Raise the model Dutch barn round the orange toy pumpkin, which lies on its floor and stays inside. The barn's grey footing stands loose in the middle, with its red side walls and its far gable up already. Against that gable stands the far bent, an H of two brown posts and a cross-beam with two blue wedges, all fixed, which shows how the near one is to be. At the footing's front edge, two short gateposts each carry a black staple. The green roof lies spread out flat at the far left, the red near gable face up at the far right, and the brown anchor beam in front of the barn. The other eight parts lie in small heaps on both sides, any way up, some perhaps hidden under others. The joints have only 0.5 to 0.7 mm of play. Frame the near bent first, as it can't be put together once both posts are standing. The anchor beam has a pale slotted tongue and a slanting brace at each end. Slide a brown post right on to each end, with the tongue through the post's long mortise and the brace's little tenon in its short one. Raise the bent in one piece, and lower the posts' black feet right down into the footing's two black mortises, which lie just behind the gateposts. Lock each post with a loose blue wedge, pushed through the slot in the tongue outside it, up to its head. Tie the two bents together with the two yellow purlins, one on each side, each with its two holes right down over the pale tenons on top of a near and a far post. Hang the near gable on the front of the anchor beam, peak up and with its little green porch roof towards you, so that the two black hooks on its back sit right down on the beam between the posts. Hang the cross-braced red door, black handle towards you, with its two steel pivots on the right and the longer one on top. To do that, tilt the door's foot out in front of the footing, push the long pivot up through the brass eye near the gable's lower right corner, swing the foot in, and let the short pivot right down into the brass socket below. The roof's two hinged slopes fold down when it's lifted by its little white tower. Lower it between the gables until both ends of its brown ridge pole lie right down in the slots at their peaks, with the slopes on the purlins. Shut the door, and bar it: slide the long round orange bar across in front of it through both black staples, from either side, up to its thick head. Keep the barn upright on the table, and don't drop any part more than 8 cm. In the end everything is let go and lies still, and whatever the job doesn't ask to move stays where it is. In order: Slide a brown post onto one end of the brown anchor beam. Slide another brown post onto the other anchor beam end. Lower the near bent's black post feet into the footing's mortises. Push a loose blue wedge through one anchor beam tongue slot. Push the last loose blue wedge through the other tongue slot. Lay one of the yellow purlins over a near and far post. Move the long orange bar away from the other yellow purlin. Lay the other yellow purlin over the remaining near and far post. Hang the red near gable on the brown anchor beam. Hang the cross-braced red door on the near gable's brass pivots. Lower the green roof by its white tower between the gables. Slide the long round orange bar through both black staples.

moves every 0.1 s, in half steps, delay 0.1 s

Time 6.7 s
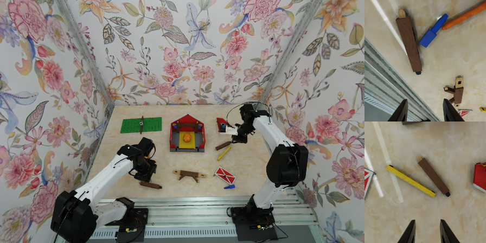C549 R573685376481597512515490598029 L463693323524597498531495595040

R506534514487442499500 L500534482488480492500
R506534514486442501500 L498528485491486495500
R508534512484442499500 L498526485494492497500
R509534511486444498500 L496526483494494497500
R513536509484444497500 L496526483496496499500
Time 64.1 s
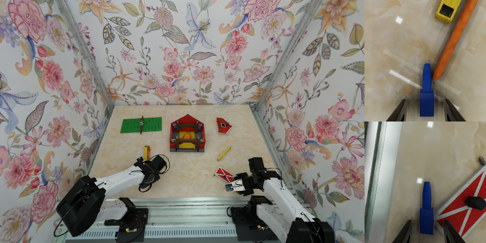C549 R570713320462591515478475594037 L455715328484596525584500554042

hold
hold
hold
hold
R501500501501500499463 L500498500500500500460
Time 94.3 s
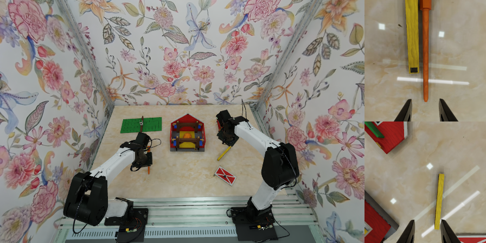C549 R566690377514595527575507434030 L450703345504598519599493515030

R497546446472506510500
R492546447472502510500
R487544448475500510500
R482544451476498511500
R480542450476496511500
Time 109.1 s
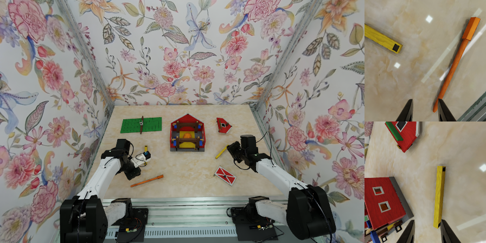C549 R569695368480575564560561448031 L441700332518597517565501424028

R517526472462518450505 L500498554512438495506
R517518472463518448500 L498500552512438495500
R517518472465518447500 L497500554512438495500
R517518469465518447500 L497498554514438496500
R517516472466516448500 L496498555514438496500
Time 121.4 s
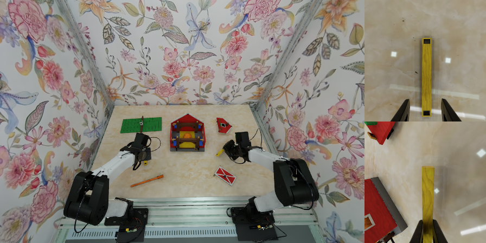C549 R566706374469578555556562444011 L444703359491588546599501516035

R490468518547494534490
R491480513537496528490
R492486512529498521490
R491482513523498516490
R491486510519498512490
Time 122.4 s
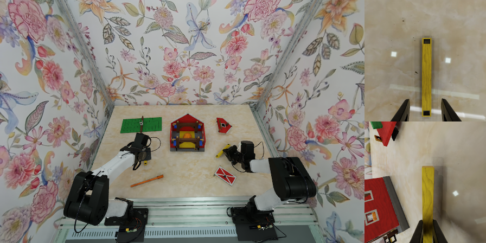C549 R566711374458563566545577455011 L444703359491588546599501516035

R494496503509498505490
R493496502509498505490
R493498499509498505490
R493494499507498507490
R493494496506498505490
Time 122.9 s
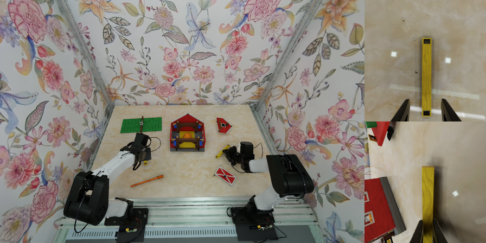C549 R566713374458562566545577455011 L444703359491588546599501516035

R493494496506498505490
R493494496504498504490
R493492496504498504490
R494494495504498504490
R496494496504498504490
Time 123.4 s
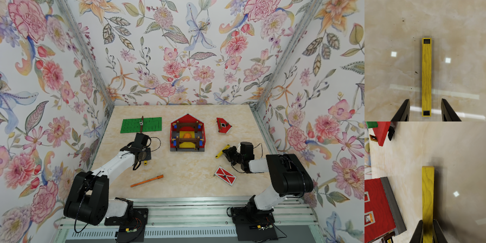C549 R566713374458561567544578456011 L444703359491588546599501516035

R496494499
R496494499
R497494500
R499494501
R499494501
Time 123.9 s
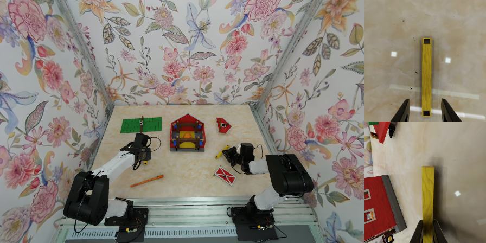C549 R566713373457560567544579457011 L444703359491588546599501516035

R500494503
R500494503
R500494503
R500494503
R500496503
R500496503
R501498501
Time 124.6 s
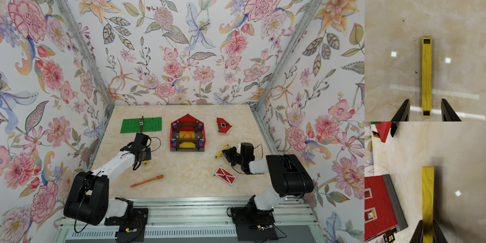C549 R565713373456560567543580458011 L444703359491588546599501516035

hold
hold
hold
R501500501500500500506
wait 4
R500500500500500500514
hold
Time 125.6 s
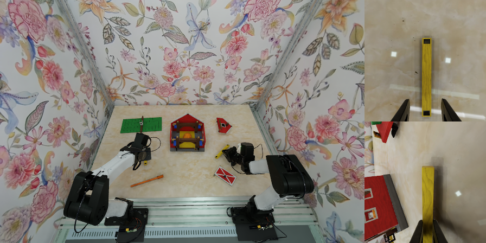C549 R565713373456560567543580458013 L444703359491588546599501516035

R500494500
R500488503503500500492
R501490496500500500492
R502494489497498500495
R509498473493498499500
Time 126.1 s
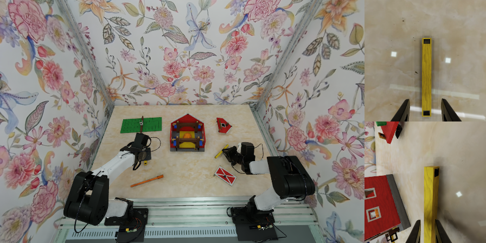C549 R566711373456559568543580459017 L444703359491588546599501516035

R512502460487498499500
R517484454486498495500
R520470454484500491500
R519462458482504481500
R518462468480508471500
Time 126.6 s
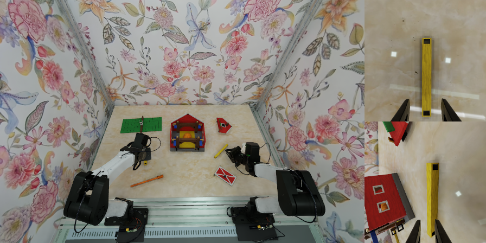C549 R569704369458560568543579457017 L444703359491588546599501516035

R517486478474512460509
R513510480468514452509
R510524480465516449511
R515524481466518445507
R516522482468518446509
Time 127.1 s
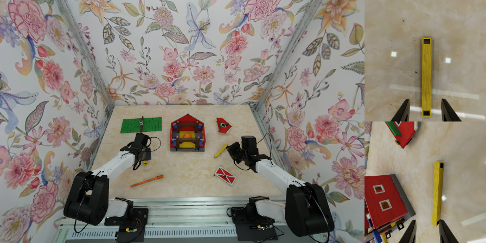C549 R568696368474573563556564448029 L444703359491588546599501516035

R516518482468518446505
R517514481468518446505
R516512479469518445500
R516510477469518445500
R517510475469516445500
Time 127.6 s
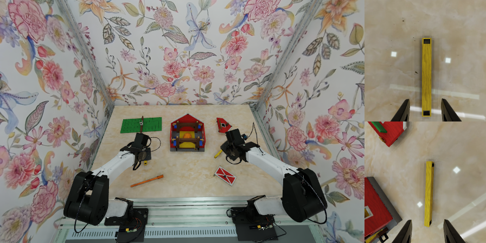C549 R565696368499586551568538437037 L444703359491588546599501516035

R516508479470516446500
R513504482473514446500
R508508491479510454500
R505512494483508463500
R514512491489506471500
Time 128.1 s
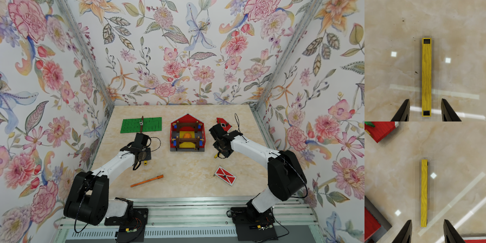C549 R561696368522590539572512431037 L444703359491588546599501516035

R512512495492504479500
R511514497496502483500
R508512500496502486500
R510514501496502486500
R510514504498502487500
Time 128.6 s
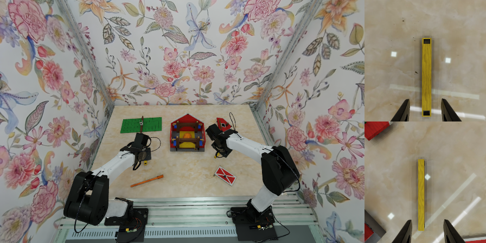C549 R561698368528590535571505430037 L444703359491588546599501516035

R510516504499500489500
R510516504499500489500
R514518499498502487500
R518524495495502488500
R519522493494502486500
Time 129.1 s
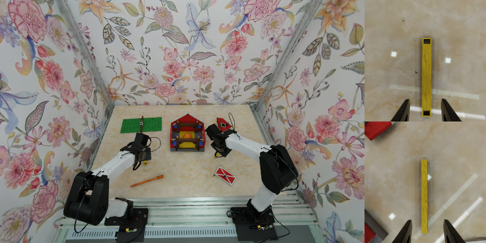C549 R560699370527589536571507430037 L444703359491588546599501516035

R519520491494500486500
R518518489494500486500
R518518489494500486500
R518518489494500486500
R518518489494500486500
R518514489495500488500
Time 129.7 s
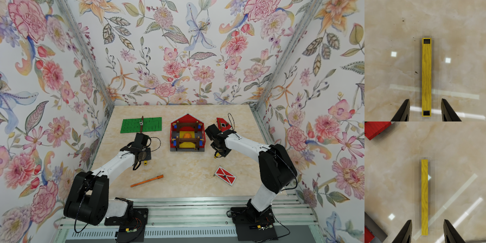C549 R561701370528589536571506430037 L444703359491588546599501516035

R514508491495500490500
R508502494498500493500
R504500496
hold
hold
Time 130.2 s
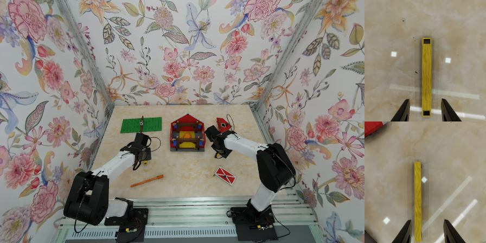C549 R563702369533588534571501429037 L444703359491588546599501516035

hold
hold
hold
R492496500493498507500
R484490499487496515500
R485480502477494522500
